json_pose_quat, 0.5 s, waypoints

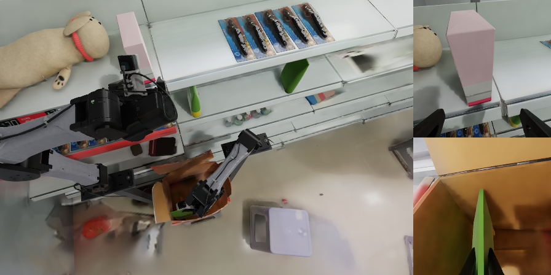R -157 56 -305, -8 83 -56, 99 2 -12, 11. L 153 23 381, 94 -17 -29, -19 -98 -3, 87. Camera -233 -52 816, 37 -10 -92, -27 -96 0
{"right": {"position": [-0.157, 0.056, -0.305], "rotation": [0.370, -0.639, -0.609, -0.290], "gripper": 0.011}, "left": {"position": [0.153, 0.023, 0.381], "rotation": [0.043, 0.800, -0.085, 0.592], "gripper": 0.087}}

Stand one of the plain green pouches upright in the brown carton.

{"right": {"position": [-0.156, 0.053, -0.310], "rotation": [0.365, -0.640, -0.612, -0.290], "gripper": 0.043}, "left": {"position": [0.215, 0.019, 0.374], "rotation": [-0.015, 0.809, -0.002, 0.588], "gripper": 0.077}}
